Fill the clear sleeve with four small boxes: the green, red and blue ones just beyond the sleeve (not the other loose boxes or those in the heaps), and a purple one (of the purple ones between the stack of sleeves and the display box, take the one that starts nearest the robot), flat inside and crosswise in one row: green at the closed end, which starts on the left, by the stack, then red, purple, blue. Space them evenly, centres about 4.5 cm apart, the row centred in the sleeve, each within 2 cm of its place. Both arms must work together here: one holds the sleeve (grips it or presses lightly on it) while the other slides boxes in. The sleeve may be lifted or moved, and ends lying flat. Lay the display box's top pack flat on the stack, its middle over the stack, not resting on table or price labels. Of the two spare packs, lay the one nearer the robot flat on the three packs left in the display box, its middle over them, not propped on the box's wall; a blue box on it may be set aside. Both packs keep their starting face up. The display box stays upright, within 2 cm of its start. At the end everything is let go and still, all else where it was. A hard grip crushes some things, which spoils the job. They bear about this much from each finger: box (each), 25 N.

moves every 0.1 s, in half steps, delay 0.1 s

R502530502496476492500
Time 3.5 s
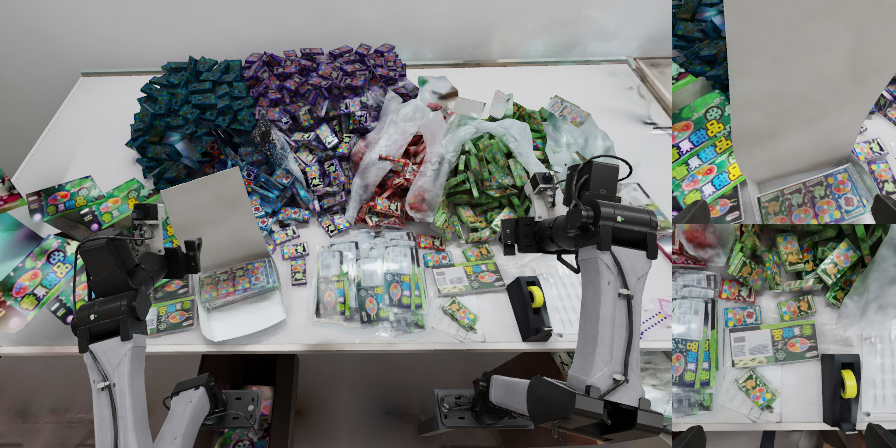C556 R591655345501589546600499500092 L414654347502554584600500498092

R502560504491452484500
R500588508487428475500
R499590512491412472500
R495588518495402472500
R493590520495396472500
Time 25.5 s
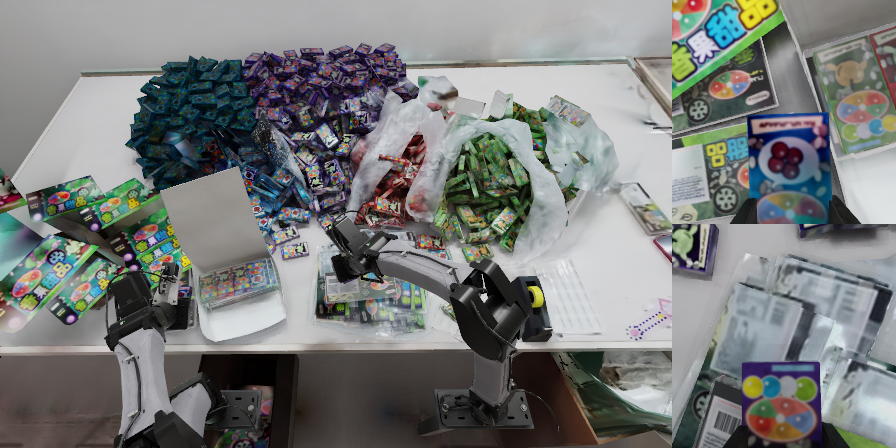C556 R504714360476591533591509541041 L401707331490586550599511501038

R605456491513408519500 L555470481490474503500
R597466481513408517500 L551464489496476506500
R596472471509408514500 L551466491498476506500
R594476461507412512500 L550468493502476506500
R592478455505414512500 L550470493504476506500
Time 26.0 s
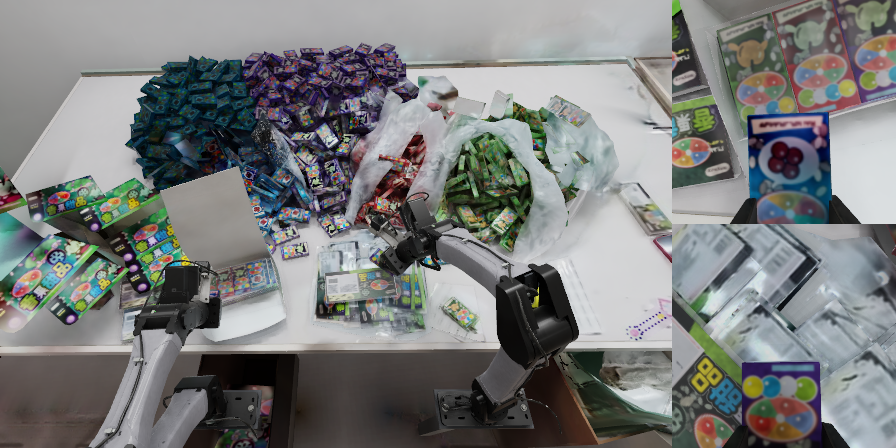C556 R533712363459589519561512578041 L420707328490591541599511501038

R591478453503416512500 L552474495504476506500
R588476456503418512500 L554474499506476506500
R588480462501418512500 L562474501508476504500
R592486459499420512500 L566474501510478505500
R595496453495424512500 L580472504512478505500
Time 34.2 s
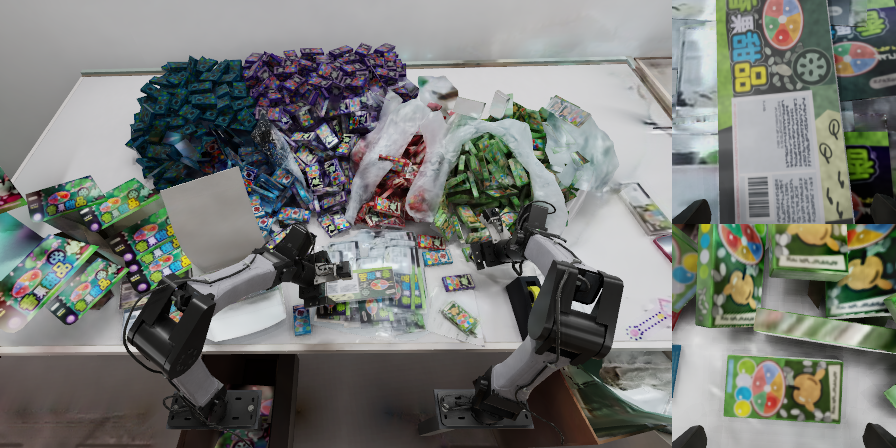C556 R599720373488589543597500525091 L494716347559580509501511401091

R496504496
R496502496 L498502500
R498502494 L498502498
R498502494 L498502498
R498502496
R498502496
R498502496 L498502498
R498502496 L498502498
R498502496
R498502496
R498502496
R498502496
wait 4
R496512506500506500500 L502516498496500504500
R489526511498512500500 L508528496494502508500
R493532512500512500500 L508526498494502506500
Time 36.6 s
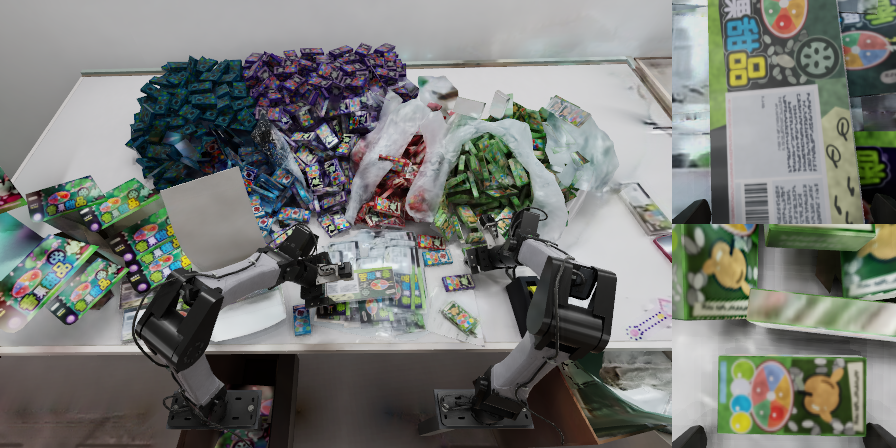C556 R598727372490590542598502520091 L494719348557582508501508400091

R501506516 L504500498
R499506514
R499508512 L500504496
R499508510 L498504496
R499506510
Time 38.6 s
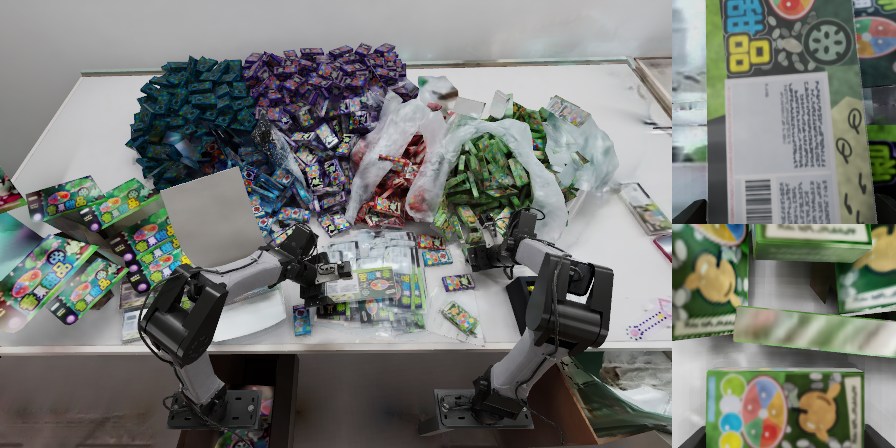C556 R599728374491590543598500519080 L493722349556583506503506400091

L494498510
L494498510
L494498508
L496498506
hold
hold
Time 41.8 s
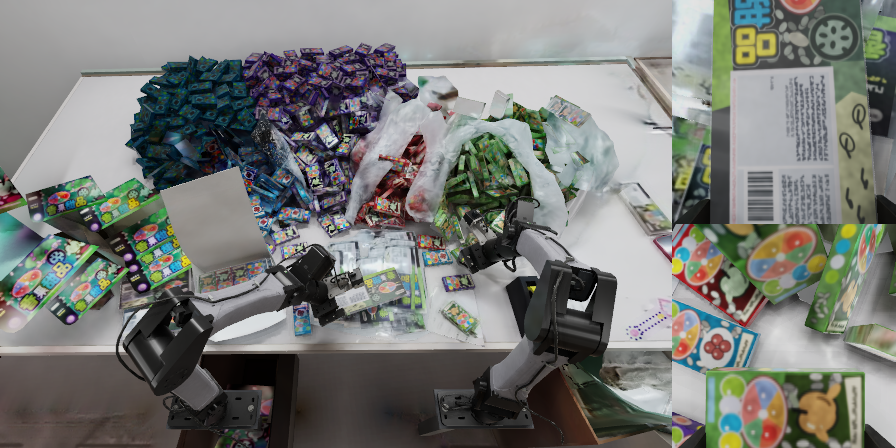C556 R587718370475591533585505552080 L498718337548586518532502405086

R421490488508394496500 L500486506508472496490
R419494484506392496500 L493488516510482495490
R419492482506392496500 L493488514510488497490
R419490480506392498500 L495488512510492495490
R423490476504394498500 L495488510510494495490
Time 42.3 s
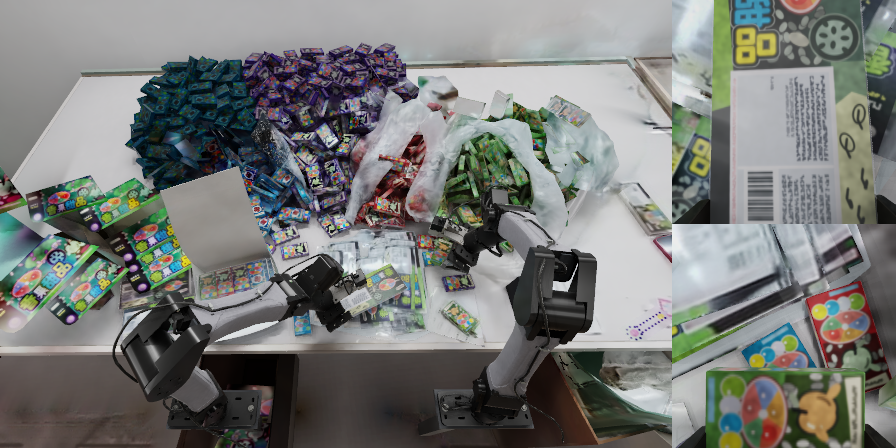C556 R568717370460591512531502595080 L499718336545586524544502410086

R425492472502394500500 L498488508508496496490
R426494468500394500500 L502490506506498496490
R428496464500408500500 L502494504
R432498459500422500500
R448498457498444498500
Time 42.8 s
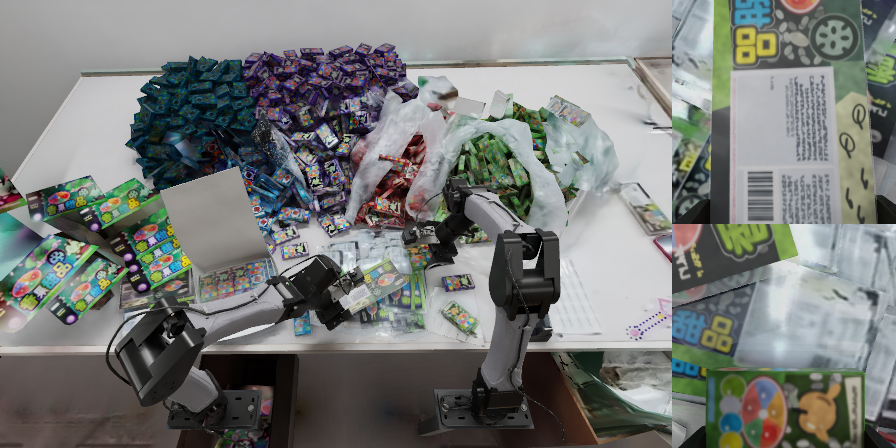C556 R552718369459591490477500597080 L499716337546584528546505411086

R462496466498462498500
R485496479500478496500
R503496486500488496500
R512496493500492496500
R514498493498494496500
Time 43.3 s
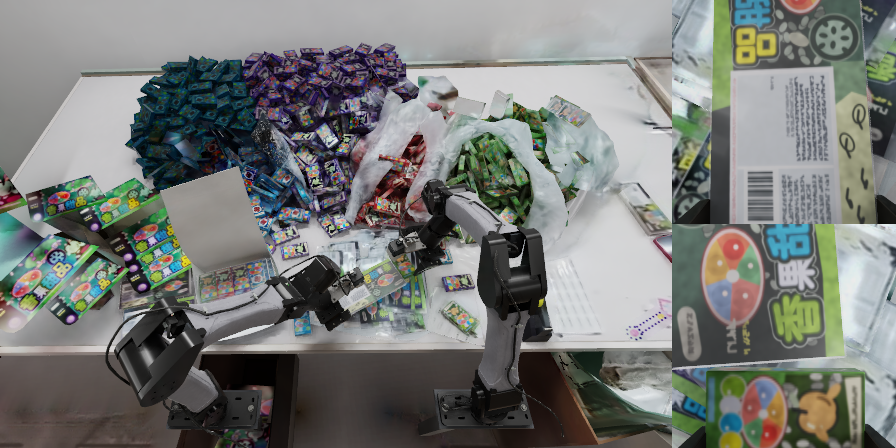C556 R544718365461590482459500591080 L499716337546584528546505411086

R514496493498494496500
R514496493498494496500
R512498495
R510500497
R508500498
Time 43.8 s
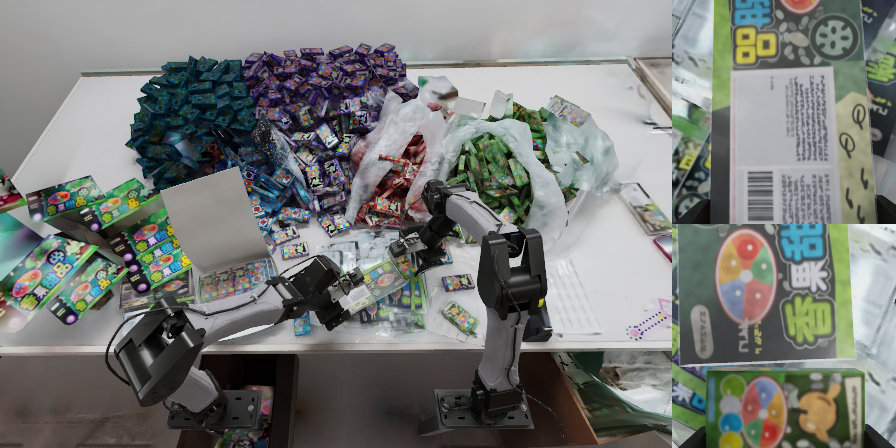C556 R544717364462590481456501590080 L499716337546584528546505411086

R506500500
hold
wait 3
R506500498498502500500
R510500493
R510500493
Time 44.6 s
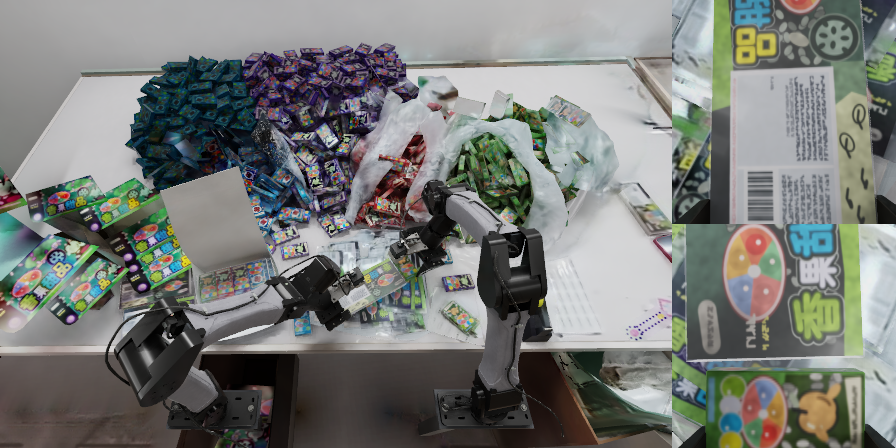C556 R545717363463591480455502589080 L499716337546584528546505411086

R508500494
R504500492
R502500492
R502500492
R502500492
R502500492
R502500492
R502500492
R502500494
R500498496
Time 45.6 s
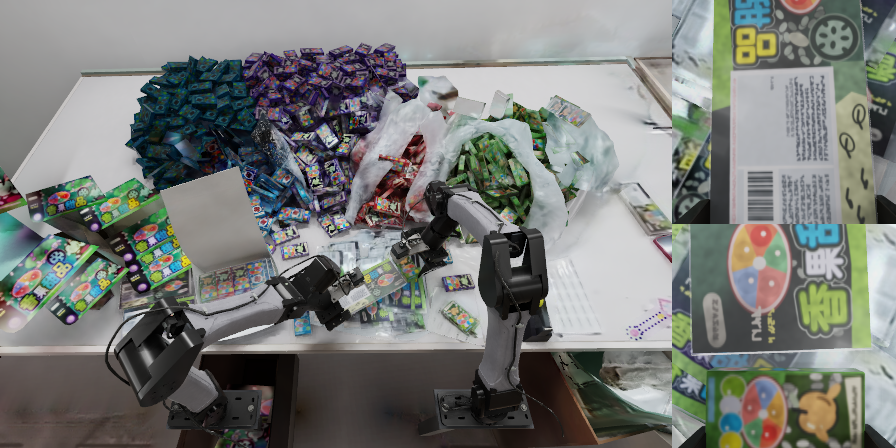C556 R546718363463591479456503590080 L499716337546584528546505411086

R500496500
R500494502
R500494502
R500494502
R500494502
R500494502
R500494502
R500494502
R500494502
R500496502
hold
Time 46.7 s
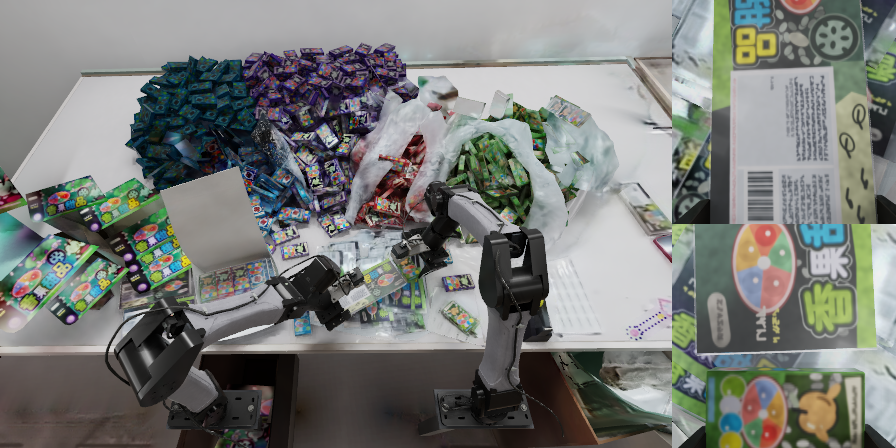C556 R546717363463591479456503590080 L499716337546584528546505411086

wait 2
R494500498498498500500
R488500495
R482500495500494500500
R482500497
R478500495500494500500
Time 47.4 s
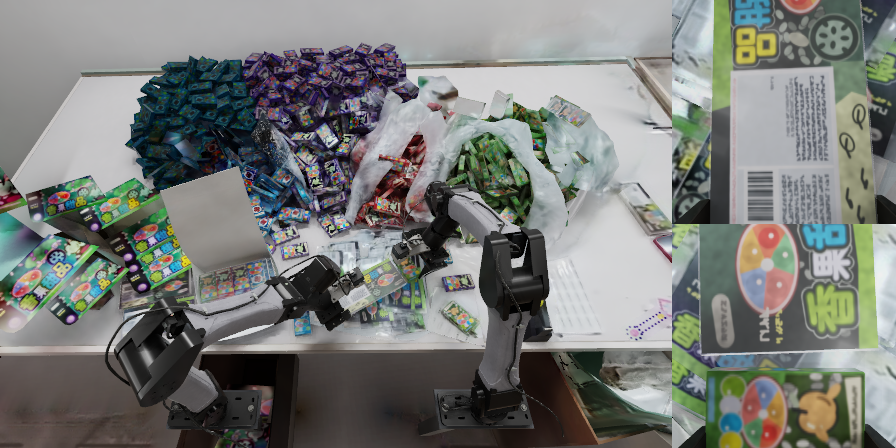C556 R546717362463590479456503590080 L499716337546584528546505411086

R472500493500492500500
R472500493500492500500
R472500493500492500500
R474500493500492500500
R476500495500492500500
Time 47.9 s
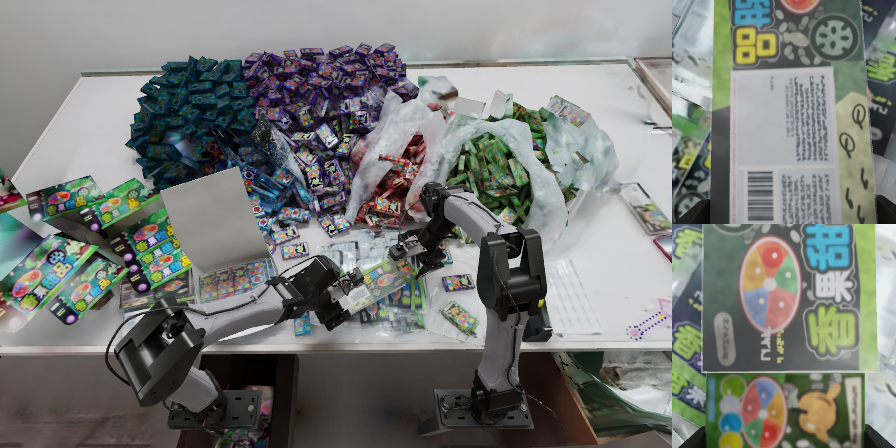C556 R544717361464590478453503588080 L498716337546584528546505411086

R472500493500492500500
R472500493500492500500
R474500493500492500500
R474500493500492500500
R474500493500492500500
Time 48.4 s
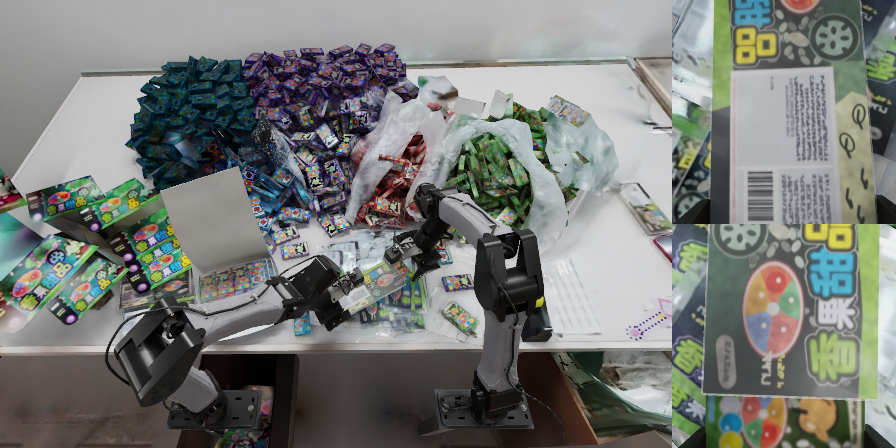C556 R541717360465590476450503587080 L499716337546584528546505411086

R474500493500492500500
R478500495500494500500
R482500497
R486500499
R488500499
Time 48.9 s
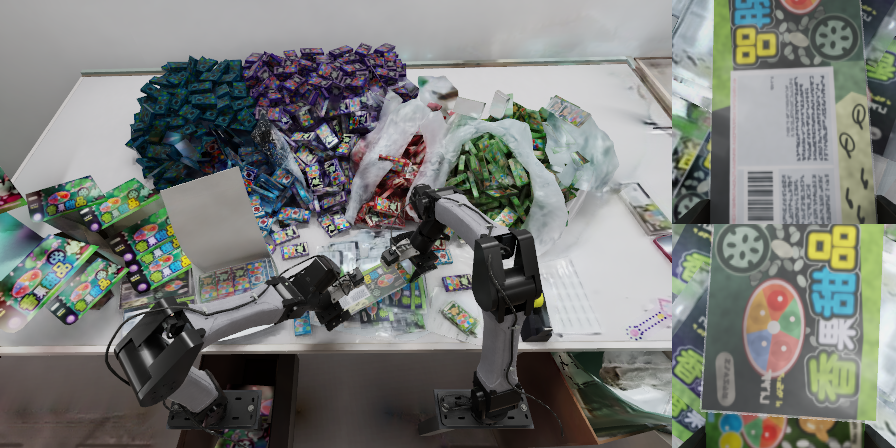C556 R539717359465590475448503586080 L499716337546584528546505411086

R488500499
R486500499
R488500499
R490500501
R494500502
R494500502
R494502500
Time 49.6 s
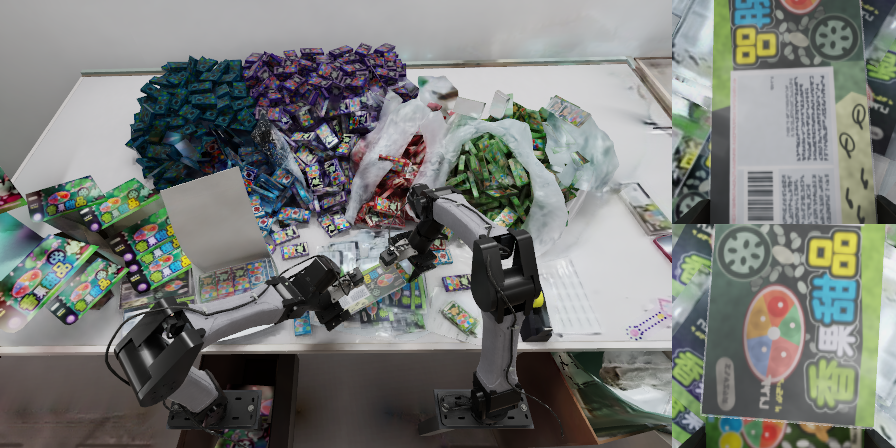C556 R538717359466591476447503585080 L498716337545584528546505411086

R496502500
R496504498
R496504498
R496504498
R496504498
R496504498
R498504498
R498504498
R498504498
R498504498
R498504498
R498504498
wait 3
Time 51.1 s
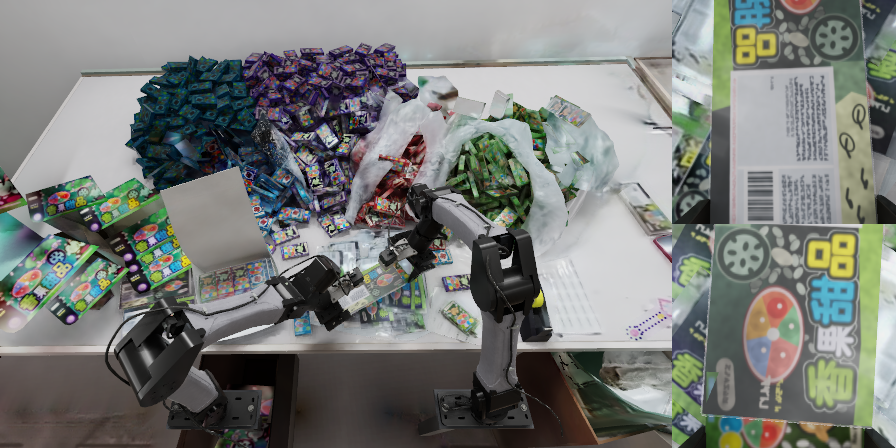C556 R538717359466591475447503585080 L498716337545585528546505411086

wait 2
R500500500500500500514
R500500500500500500510 L504500502
R500500500500500500505 L504500500
L504500500
L504500500
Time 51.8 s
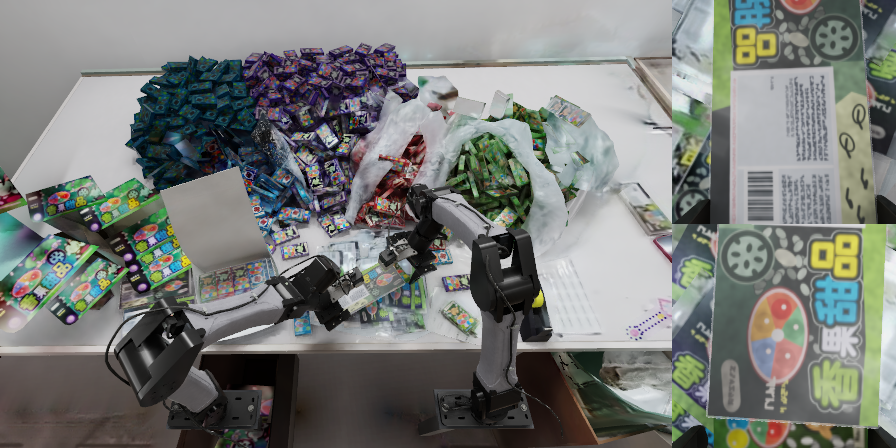C556 R538717359466590475447504585090 L498716337545585529547505412086

hold
R517500511502506500500
R535500518502512500500 L504498502
R551500525502516500500
R561500527502520500500
R574494532502530498500 L496504498
R580486532504536496500 L490508495498500506490
R572486532506560500490 L490510495498500506490
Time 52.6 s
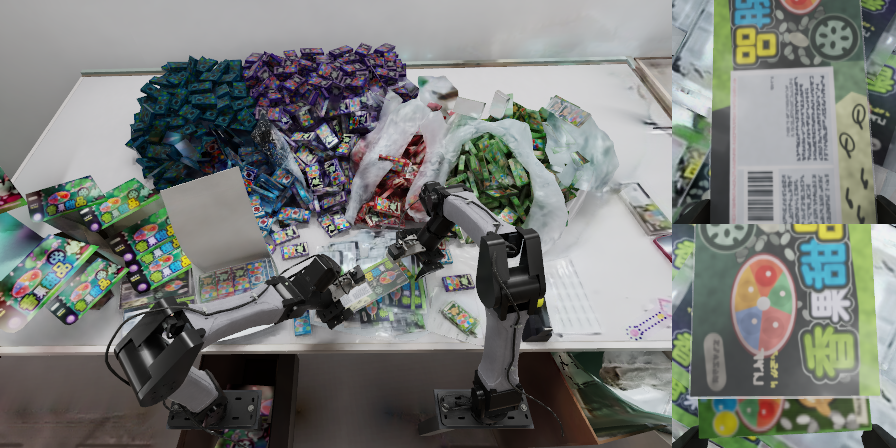C556 R545717362460589478458503591090 L500715338548583530546505411086

R563486529510582503490 L490510495496500506490
R549484528514596505485 L490510495496500506490
R540474544522602505489 L490508494496500506490
R537474560528606505485 L490510494496498506490
R539478564528608505490 L490510494496498506490
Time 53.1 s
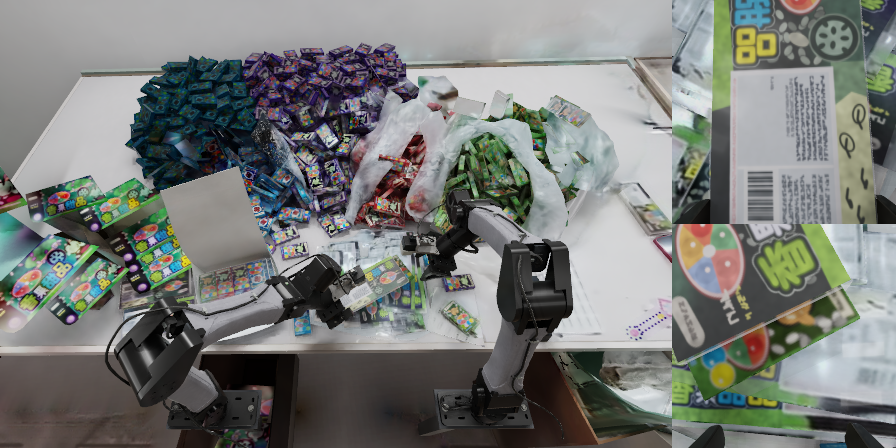C556 R552717361453588495502506600069 L500715338547583529545505411086

R541480566528610507484 L494508496
R540476572528612507489 L496506498
R548472577530616504484 L498504500
R554470581530620502489
R560470583532622502475
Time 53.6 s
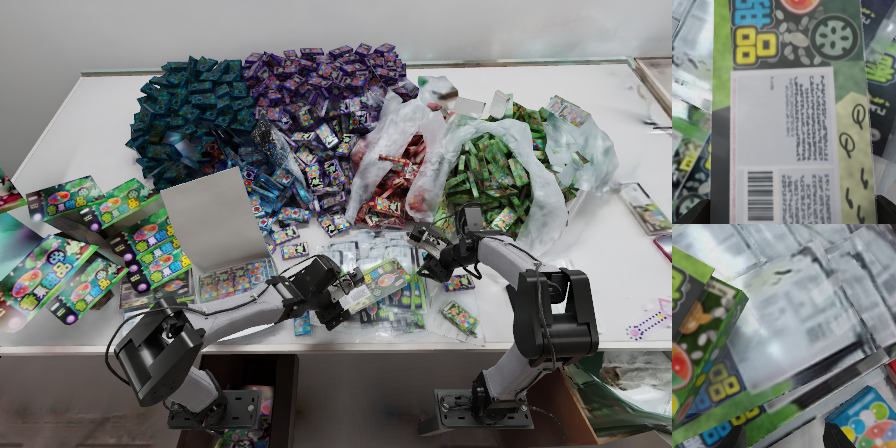C556 R554719363456586525559506581043 L499716337546584528545505411086

R558468583534624502480
R563472595534622500490
R567472606536620500500
R568478618536592498500
R568498618530566496500
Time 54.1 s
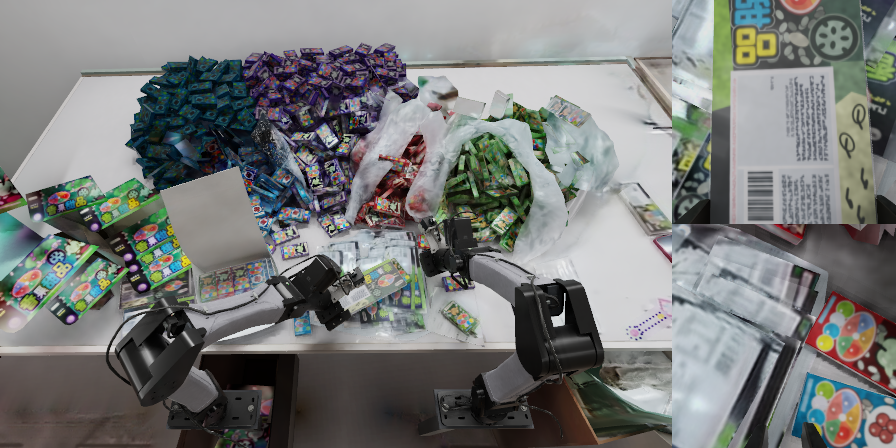C556 R558722372480584550596505528021 L499716337546585528545505411086

R561490597528544493500
R550464585532532492500
R547460560528526491500
R547460554526522491500
R545460552527520489500
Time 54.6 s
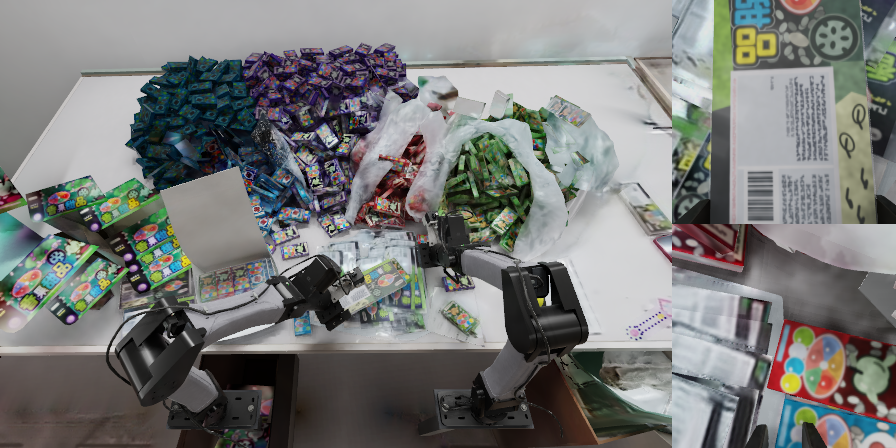C556 R559725377485584552598506519021 L499716337546585528546505411086

R545460552527520489500
R542462548524518491500
R530468540520514493500
R518472531516508495500
R507480520512504497500
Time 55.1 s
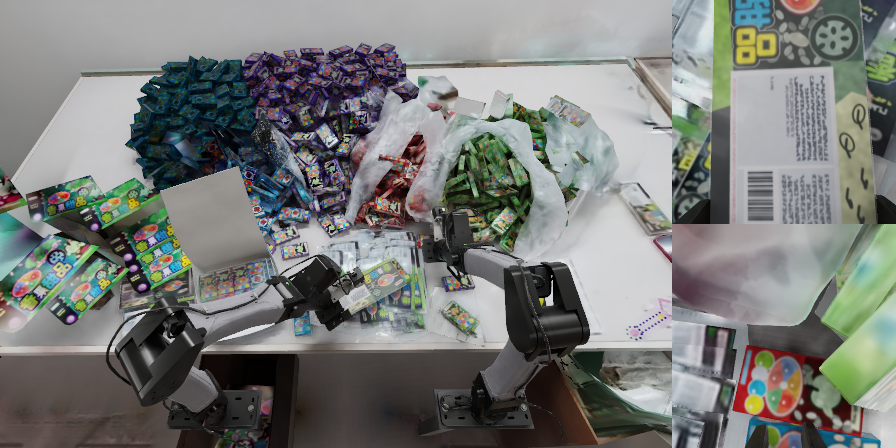C556 R564723382492580559599502511021 L499716337546585528546505411086

R501486510508502498500
R500492504
R498496498
R496498496
R496500496
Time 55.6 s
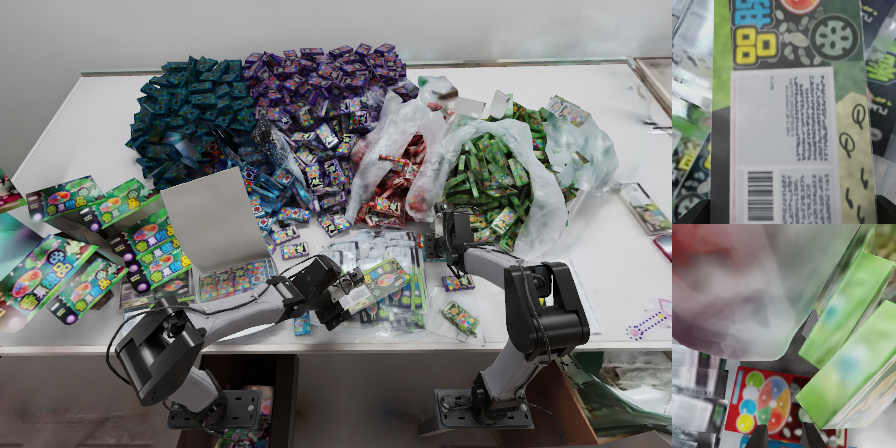C556 R565721385494578563600500509021 L499716337546585528546505411086

R496500496
R496500496
R496500496
R498500496
R498500496
R500500496
R498500496
R498500496
R498500496
R500502496
R500504496
R500506494
R500504496
R500504496
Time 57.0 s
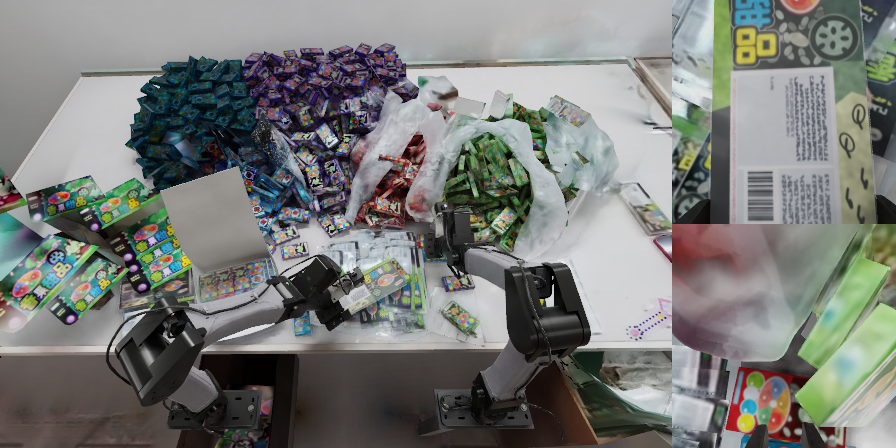C556 R565721384494577563600500509021 L499716337546585528546505411086

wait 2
R499508512
R497516524498498500500
R497514524
R497514524
R497520520
R495528520
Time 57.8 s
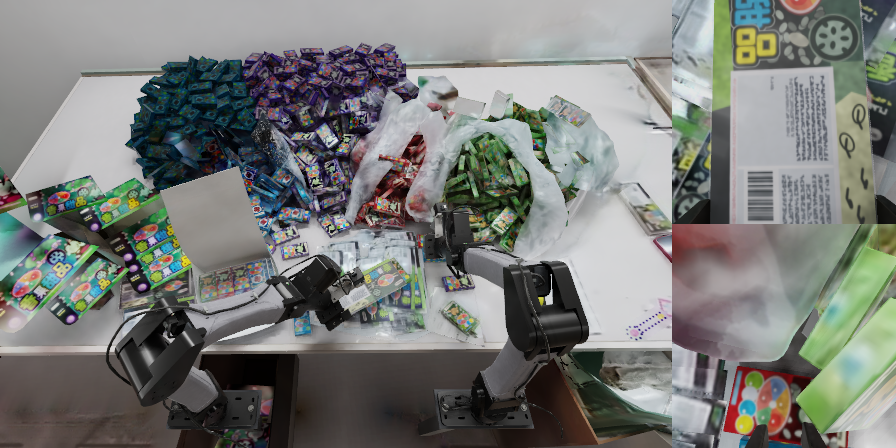C556 R565722385494578562600500509021 L499716337546585528546505411086

R495536520
R495544518
R495536514
R495530510
R503524490
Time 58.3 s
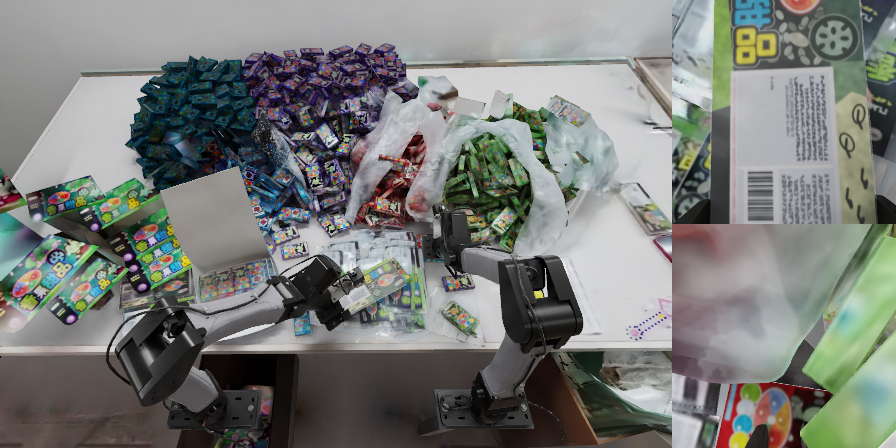C556 R565724386494577563600500509021 L499716337546585528546505411086

R509526472
R516526455
R521516449
R523516441492498500500
R523516443492496500500
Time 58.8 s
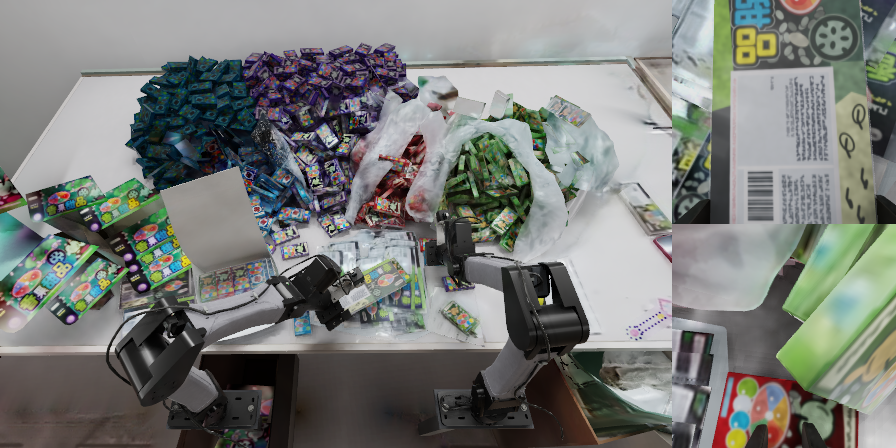C556 R567725381494576565600500508021 L499716337546585528546505411086

R521516443494496498500
R521516443494494498500
R512516459494494498500
R505516476492494500500
R502516500492494500500
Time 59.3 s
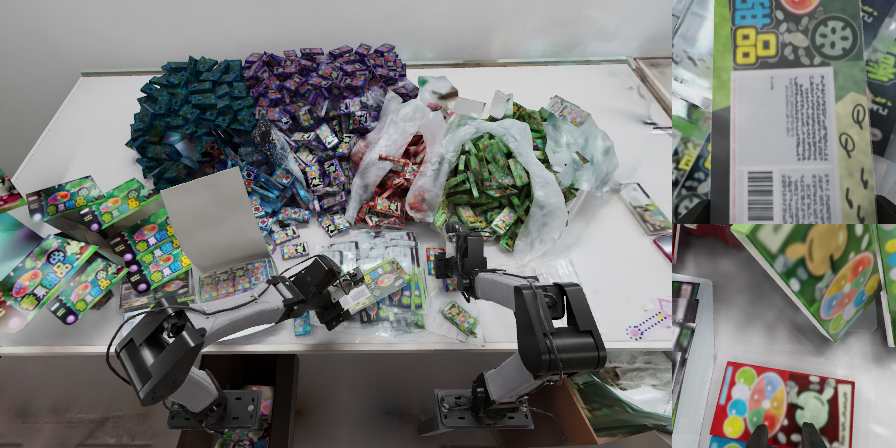C556 R571725372495576565600500508021 L499716337546585528546505411086

R503516512494494500500
R505516524494496500500
R506516536494496500500
R504498532494496500500
R501482520492496500500
